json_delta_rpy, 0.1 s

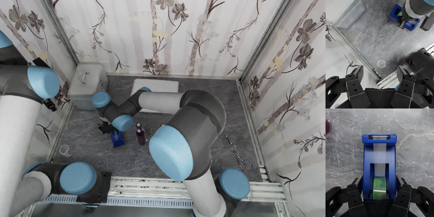R 288 248 57, 0 0 -100, -40 92 0, 56. L 240 435 366, 0 0 -100, -64 -77 0, 61. Camera -141 -14 935, 55 0 -83, 3 -100 2

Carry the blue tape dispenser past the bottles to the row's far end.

{"right": {"rotation": {"roll": -0.1, "pitch": 0.1, "yaw": 0.0}, "grip": 1.00}}
